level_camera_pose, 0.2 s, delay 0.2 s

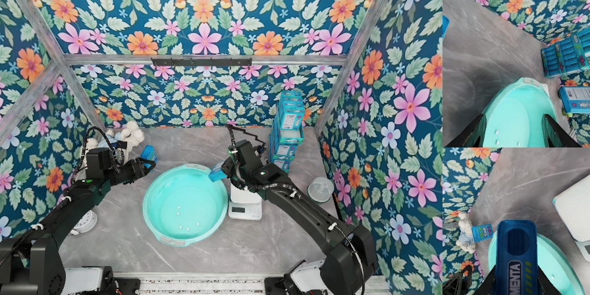R 27 679 451, -34 72 61, 62 66 -43, 33. L -268 711 482, 60 49 63, 71 -69 -14, 60. Camera 905, 0 78 63, 100 0 0
R507670363466572561562566457033 L433678370560549563571431486060

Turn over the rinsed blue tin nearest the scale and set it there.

R519680365506586551568534435023 L426683384543563565589459481060
